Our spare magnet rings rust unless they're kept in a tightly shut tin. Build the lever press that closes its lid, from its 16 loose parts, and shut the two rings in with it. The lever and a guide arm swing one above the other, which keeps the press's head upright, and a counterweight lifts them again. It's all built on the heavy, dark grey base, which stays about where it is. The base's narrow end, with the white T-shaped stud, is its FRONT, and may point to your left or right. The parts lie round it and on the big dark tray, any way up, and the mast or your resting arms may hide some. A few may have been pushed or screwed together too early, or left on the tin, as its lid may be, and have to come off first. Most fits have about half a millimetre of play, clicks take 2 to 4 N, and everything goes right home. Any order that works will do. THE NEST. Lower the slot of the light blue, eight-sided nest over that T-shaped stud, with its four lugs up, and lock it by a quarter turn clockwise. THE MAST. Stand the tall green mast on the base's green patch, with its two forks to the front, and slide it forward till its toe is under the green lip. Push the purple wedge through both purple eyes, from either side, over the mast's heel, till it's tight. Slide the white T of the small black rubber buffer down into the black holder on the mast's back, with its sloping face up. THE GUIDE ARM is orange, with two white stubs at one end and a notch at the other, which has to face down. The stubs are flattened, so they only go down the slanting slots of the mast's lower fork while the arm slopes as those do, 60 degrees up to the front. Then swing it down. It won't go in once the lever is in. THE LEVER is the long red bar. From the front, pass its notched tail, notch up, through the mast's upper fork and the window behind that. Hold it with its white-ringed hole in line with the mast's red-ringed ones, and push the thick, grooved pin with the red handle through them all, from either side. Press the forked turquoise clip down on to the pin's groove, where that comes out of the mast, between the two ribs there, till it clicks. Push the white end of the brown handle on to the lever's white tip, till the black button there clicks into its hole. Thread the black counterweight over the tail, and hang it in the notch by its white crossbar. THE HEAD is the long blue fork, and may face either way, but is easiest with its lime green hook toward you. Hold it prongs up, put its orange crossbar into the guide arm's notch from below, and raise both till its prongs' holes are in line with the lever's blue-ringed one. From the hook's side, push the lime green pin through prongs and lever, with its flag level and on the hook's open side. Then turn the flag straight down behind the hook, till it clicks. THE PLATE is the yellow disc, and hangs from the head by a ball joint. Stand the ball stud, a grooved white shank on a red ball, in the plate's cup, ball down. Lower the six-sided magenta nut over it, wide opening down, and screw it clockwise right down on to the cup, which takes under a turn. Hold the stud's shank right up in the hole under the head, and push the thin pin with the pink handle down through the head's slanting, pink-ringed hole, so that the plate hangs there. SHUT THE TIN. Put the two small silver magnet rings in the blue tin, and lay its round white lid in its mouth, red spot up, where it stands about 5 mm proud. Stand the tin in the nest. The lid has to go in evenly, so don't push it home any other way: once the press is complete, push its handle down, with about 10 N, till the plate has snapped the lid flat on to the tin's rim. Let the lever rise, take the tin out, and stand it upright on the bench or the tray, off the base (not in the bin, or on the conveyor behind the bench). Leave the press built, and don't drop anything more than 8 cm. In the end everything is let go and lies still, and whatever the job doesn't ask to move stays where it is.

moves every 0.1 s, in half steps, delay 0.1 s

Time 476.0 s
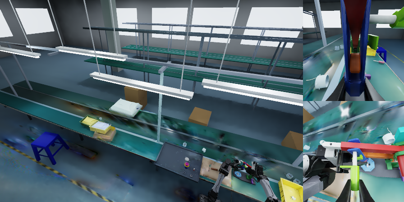C532 R766875483503563578587537467014 L773896498593493463463499407029

R501500498496504495500
R501500498495502494500
R501500498496502492500
R500498497496504492500
